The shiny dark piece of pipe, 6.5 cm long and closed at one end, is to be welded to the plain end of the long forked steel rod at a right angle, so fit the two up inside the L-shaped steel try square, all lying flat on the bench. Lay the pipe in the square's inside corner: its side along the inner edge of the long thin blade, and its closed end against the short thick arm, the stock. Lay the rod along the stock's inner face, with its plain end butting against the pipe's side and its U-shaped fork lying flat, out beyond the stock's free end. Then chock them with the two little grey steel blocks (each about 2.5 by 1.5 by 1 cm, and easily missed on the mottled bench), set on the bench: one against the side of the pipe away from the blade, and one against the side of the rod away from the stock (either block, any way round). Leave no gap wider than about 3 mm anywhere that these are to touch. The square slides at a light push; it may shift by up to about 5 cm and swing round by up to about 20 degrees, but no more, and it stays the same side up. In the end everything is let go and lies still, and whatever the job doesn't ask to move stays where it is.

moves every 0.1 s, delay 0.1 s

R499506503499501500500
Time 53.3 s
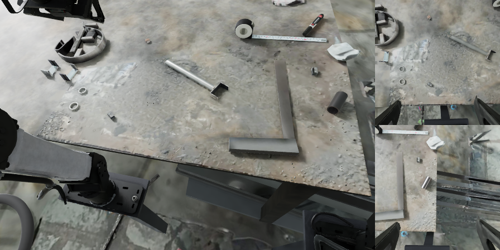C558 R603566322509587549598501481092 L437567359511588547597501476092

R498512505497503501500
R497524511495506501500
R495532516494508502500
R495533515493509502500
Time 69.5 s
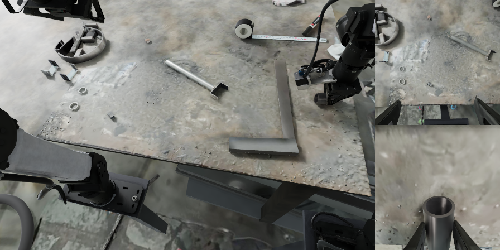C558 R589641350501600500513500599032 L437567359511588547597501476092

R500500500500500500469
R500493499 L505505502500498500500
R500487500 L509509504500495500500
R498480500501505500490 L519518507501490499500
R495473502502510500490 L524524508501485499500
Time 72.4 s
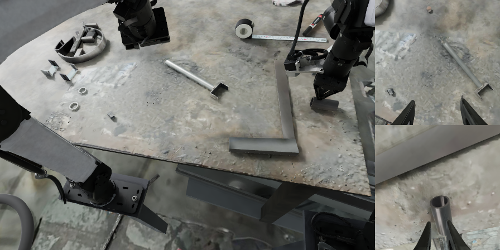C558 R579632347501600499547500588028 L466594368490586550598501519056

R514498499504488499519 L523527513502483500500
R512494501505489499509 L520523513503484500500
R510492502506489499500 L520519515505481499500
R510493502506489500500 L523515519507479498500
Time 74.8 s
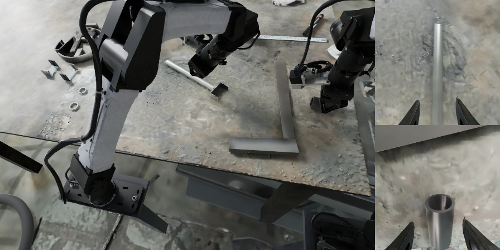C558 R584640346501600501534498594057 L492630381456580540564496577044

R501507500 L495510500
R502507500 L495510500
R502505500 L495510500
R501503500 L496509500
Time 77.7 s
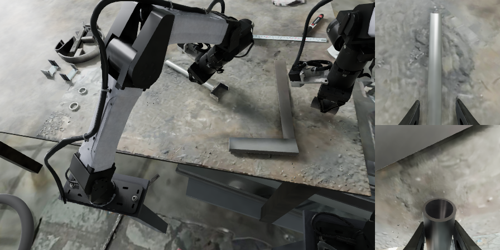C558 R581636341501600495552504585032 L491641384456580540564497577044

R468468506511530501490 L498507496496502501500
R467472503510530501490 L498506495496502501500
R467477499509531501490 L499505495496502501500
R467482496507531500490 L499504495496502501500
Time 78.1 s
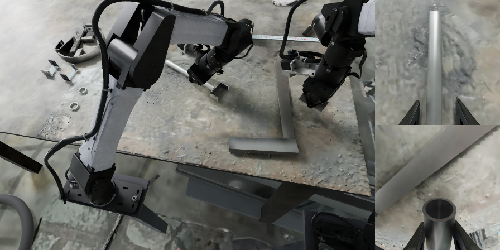C558 R571631341501600500572499569032 L491642384456580540564497577044

R468485493506531500490 L499504495497502501500
R469487494507531500490 L500504496497502500500
R470488494508531500490 L499503496497501500500
R470489495508531499490 L500502497
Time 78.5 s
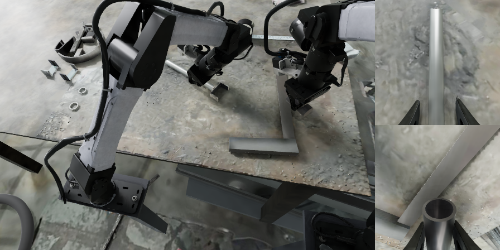C558 R561631339503600501588497548032 L490643383456581539565499576044

R470490496508531499490
R471493496508532499490
R472497496508532499490
R475502495508531499490
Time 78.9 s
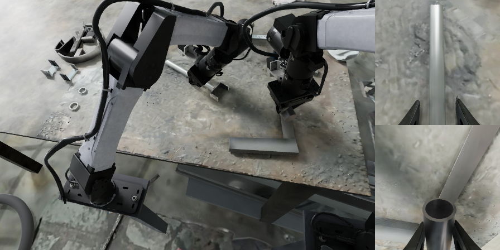C558 R552631336505600503597494523032 L490643383456581538566500575044

R479506495507529498490
R485505495505523498490
R493507495502518496490
R499508494501513494490
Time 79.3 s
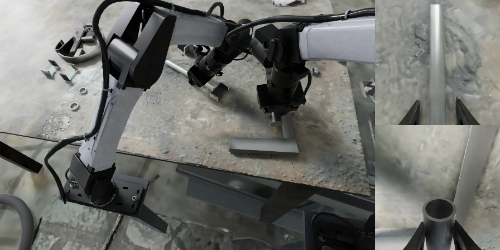C558 R545634334508600505600492499032 L490643383456581538566500575044

R501508494500510493490
R501506493500507493490
R500502495501505494490
R501501495501503495490
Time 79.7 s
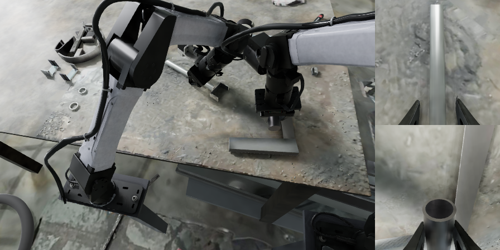C558 R546637333514599502599487490032 L490643383456581538566500575044

R502502495500502495490
R503503494499502494490
R502503494499502494490
R500500497501501496490
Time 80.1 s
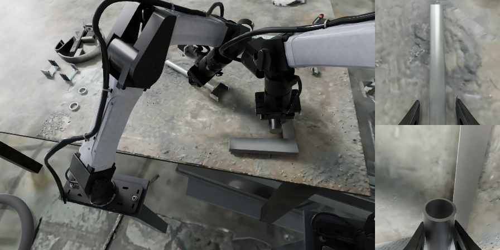C558 R547639331517598499598483489032 L490643383456581538566500575044

R498497500503501497490
R498496500503500498490
R498497500502500498490
R498497500
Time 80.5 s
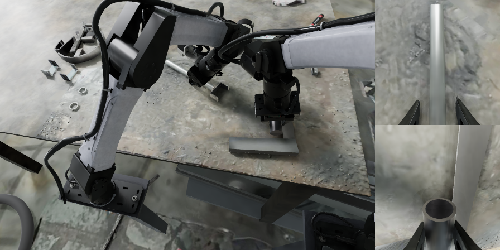C558 R547639331519598499597481489032 L490643383456581538566500575044

R498497500
R499497500
R500497501
R500497501
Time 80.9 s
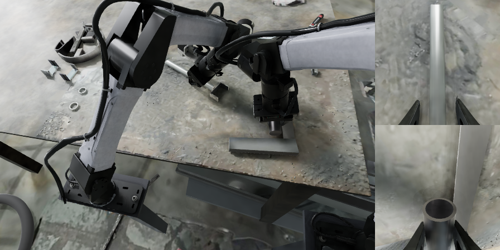C558 R547639331521598499597479489032 L490643383456581538566500575044

R500497501
R499498501
R499498501
R499498501
R499498501
R499498501
R499498501
R499498501
R499498501
R499498501
R499498501
R499498501
R499498501
R499498501
R499498501
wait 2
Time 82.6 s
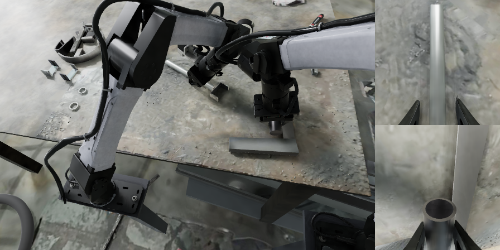C558 R547639331521598500597479488032 L490643383456581538566500575044

hold
R500502500
R500504499499501500490
R501505498
R501507498498502500490
R503508496497502498490
R504509494496502497490
R505509493496502497490
R505510493496502496490
R505510494496501496490
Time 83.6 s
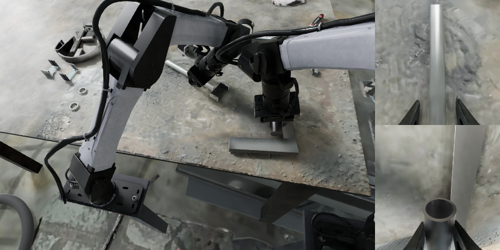C558 R547639330522598498597478487032 L490643383456581538566500575044

R505510494496501496490
R505510495497501496490
R505511496497501496490
R504511496497501497490
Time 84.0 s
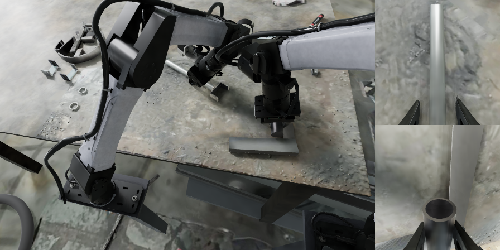C558 R547639329523597497597477487032 L490643383456581538566500575044

R504511496497501497490
R504511496497501497490
R504511496497501497490
R504510496497500497490
R503508496497500498490
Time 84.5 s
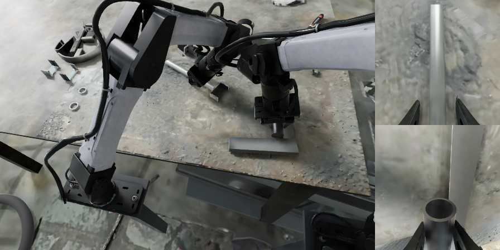C558 R548640329524597496596476487032 L490643383456581538566500575044

R502504497
R502502498
R501501498
R501501498
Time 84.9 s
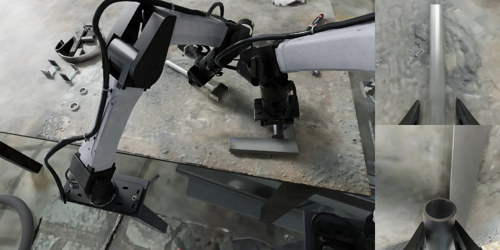C558 R548641328525597495596474487032 L490643383456581538566500575044

R501501498
R501501499
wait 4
R501501499500500499490
R502502499
R502502498
R501502498500500498490
R500502499500500499520 L500499500500500500460
R500501499500500499520 L500499500500500500460
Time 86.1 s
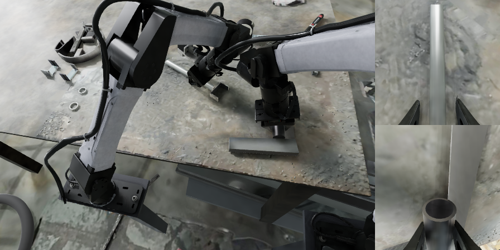C558 R549642328526596494595473488033 L490643383456581538566500575031

R499501499500500500517 L500500500500500500482
L501500500500500500482
L501500500500500500482
hold
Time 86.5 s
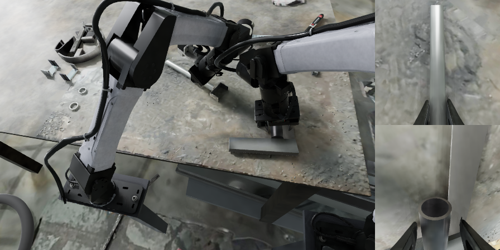C558 R549642328527596494595473488050 L490643383456581538566500575020

R499497500 L501493500
R498494500501500501500 L501487500
R496489501502500501511 L501480500500506500490
R495484502504500502511 L504473501501512499490
R494479504504500502505 L506469498502520499490
R492473506505501503500 L507465495502525499490
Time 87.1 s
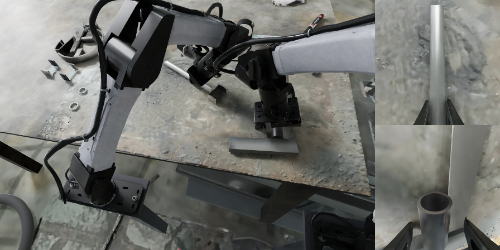C558 R549641326528596493595471489061 L489643381457582538569503572020

R496463518507500505500 L508465492502527501490
R498454531510500507500 L508468490501528502490
R498459531510500508500 L510474492501522502490
R508468535509500508500 L510477491501521502490
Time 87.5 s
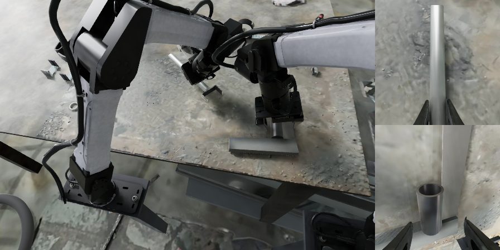C558 R549635327528596493595471488061 L489637379467582546583502556020

R517475538508499508500 L511479492502520501490
R523477543508498508500 L511478490502521501490
R525480545508497508493 L512476490502521501490
R524484545507496508493 L513477490503522500490
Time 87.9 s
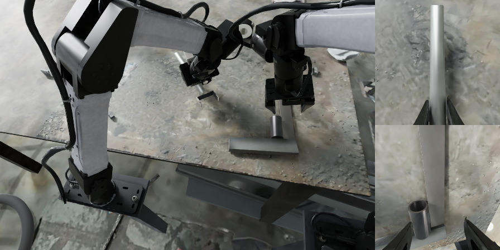C558 R555630336524597497596476484059 L489636376474583550591504540020

R523488546507496508500 L513478490503522500490
R523492545506496508495 L512479489503522500490
R524493545506496508495 L512480488503522501490
R524492546506496508500 L513481488503522500490
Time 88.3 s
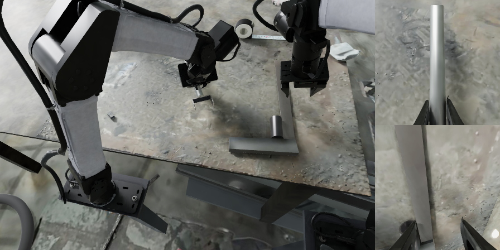C558 R564628348519598501597482483051 L490634372484583553597505523020

R515492534506496506500 L512482492503516500490
R515492534506496506500 L512483492503516500490
R518492538506496507500 L513483491503517499490
R525493545507497508500 L513483489503520499490
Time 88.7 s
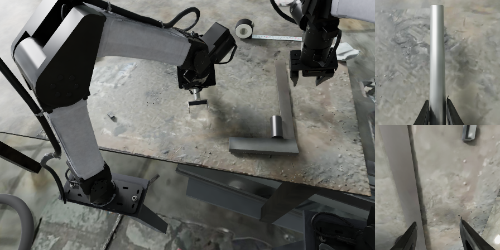C558 R571628357515599504598486483050 L491633369490583555599506508020

R529495544507498507500 L515482488503521499490
R528495542507497507500 L515482488503522499490
R526495542507496507500 L515484487503522499490
R525501541506496508500 L515484486503523499490
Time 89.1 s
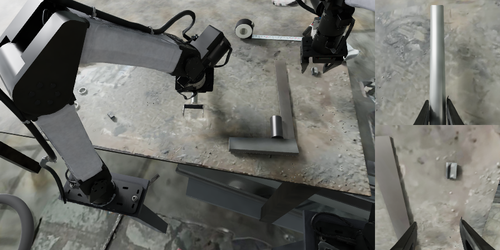C558 R580630369510599508598492481050 L492632365499583555599507491020

R525506539506497508500 L516485484503525499490
R519506530505497506500 L515485487503522498490
R511506519505497505500 L516485486503524498490
R504505513505497504500 L517485484504526498490
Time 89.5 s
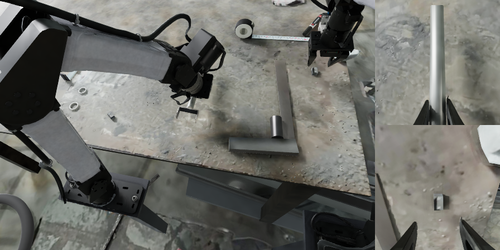C558 R588634378506599510598496481050 L493632361509584554596507472020

R501500511505497503500 L517486481504529498490
R502501505502498503500 L518486479504531498490
R502501503501498503500 L519487479503532498490
R502501503501498503500 L520488479503532498490
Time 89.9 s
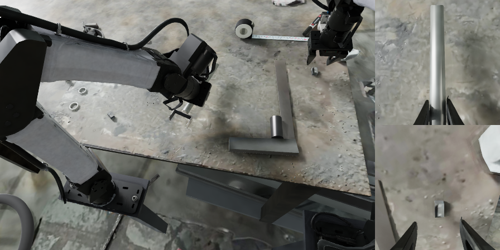C558 R588635381505599514598497482050 L494632356521584550587508451020

R503501503501498502500 L520488479503532497490
R503501503501498502500 L519489478504532496490
R503500503 L519489478504532496490
R503499503 L519490479504532496490
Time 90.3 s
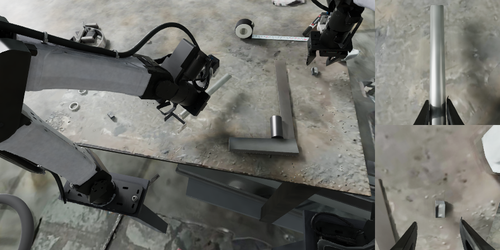C558 R588635381504599513599499483050 L496633349532585542570509429020

R502498503 L519491480504532496490
R500497503 L519492480503533495490
R500498503 L517493480503533494490
R500498502 L517494482504532494490
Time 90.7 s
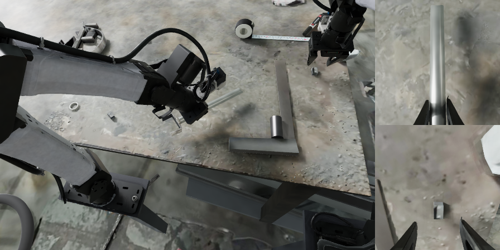C558 R588636381503599514599500484050 L498635343542585532548509413020

R500498502 L517495482504532494490
R500497502 L517496482503532493490
R500497502 L517499482502532493490
R500497502 L517502480501533494490
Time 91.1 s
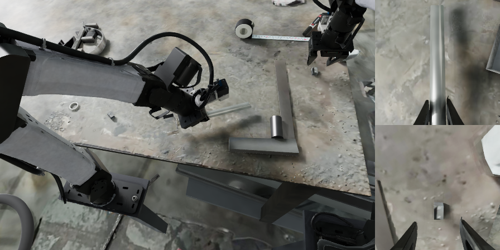C558 R588636381503599514599500484050 L500636338550584520523510403020

R500498502 L518504480499527495490
L519502482498521494490
L519499485497515494490
L519496487497512493490
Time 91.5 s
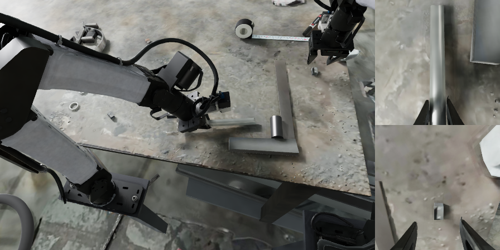C558 R588635382503599515599500484050 L501640334552585508503508400020

L518493491498510493490
L519493491498508494490
L520494490498507494490
L520496490497507494490
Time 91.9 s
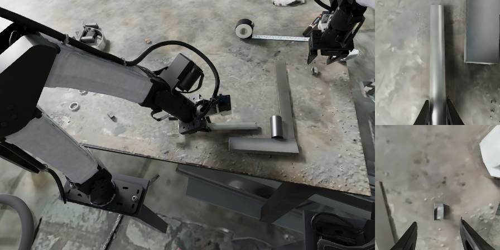C558 R588635382503599515599500484050 L502641332553585505499506400020

L519496490497506495490
L517495491497505495490
L516494492498505496490
L515494494498504496490
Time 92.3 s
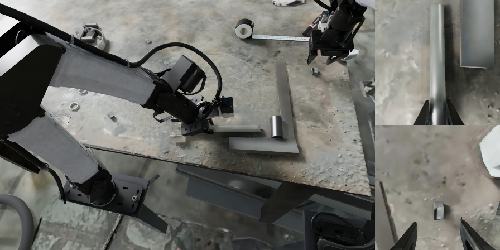C558 R588635382503599515599500484050 L503642331554584503497505400020

L514494495498504496490
L514494495498504496490
L514494495498504496490
L512493496499504496490
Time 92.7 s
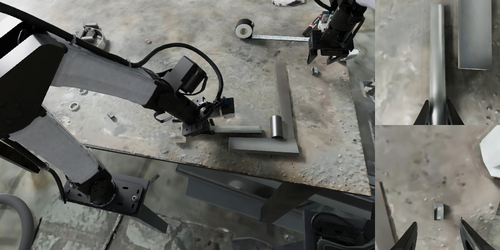C558 R588635382503599515599500484050 L504642330554584501496504400020

L509493498499502496490
L507493501500501496490
L506493502500501497490
L505494502
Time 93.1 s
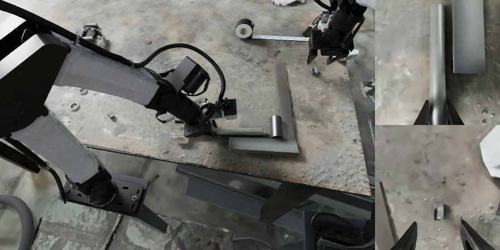C558 R588635382503599515599500484050 L506642329556583499494503400020

L503496502
hold
hold
hold
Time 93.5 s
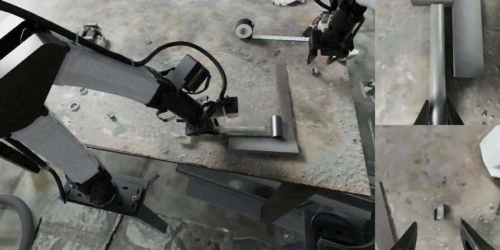C558 R588635382503599515599500484050 L507640329557582499493503400020

R501504499 L501502500
R501508498500501501500 L502504500501501500490
R501513498 L503505499
R501518496498501501500 L502507497
R501519492496501501500 L501506497
R501520493496501501500 L501505497
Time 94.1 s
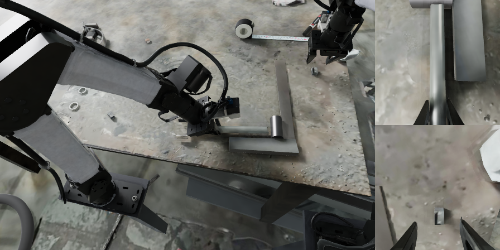C558 R588636383503599516599500484050 L508641330558582499492504400020

R501520493496501501500 L502506496
R501518493496501501500 L502506496
R501517493497501501500 L501506495
R501516494497501501500 L500505496499499502490
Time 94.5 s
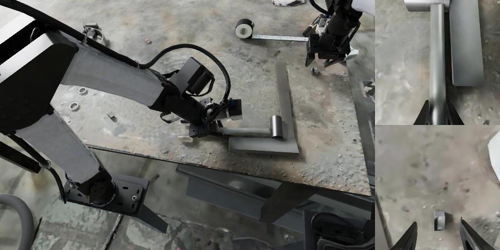C558 R588639383503599515599500484050 L510642328558581498491504400020

R501514493497501501500 L500505497
R501512493497501501500 L499506497
R501510493 L500505498
R501509493 L499505498
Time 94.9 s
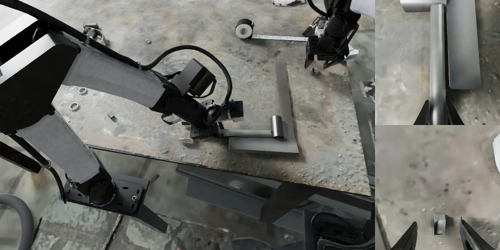C558 R588641383503599514599500484050 L511642327558581497491503400020

R501510493 L499505498
R501510493 L499504499
R501507495 L499504499
R501503497 L499504499
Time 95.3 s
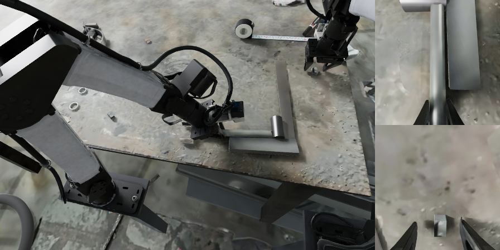C558 R588642382502599513599500484050 L511642327558581497491503400020

R501501499 L499504499
L498504499
L498503500
L498502500
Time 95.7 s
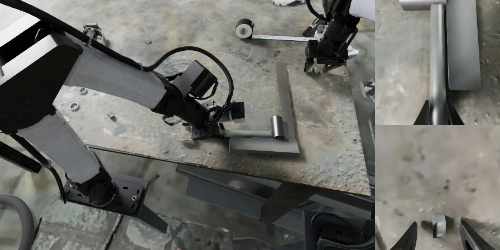C558 R588643381502599512599500483050 L511642327558582498492503400020

L498502499
L498502499
L498502499
L498502499
L498502499
L498502499
L498502499
L498502499
L498502499
L498502499
L498502499
hold
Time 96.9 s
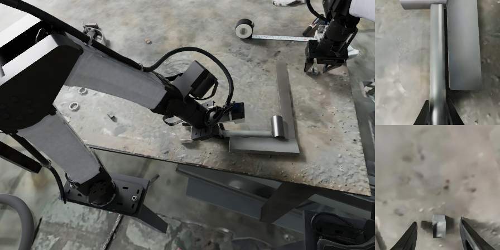C558 R588643381502599512599500483050 L511643327557582498492504400020

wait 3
L500500500499500500490
L500500499
hold
L501500499
R501500500500500500460 L501500499499500500519
R501500500500500500460 L501500499499500500519
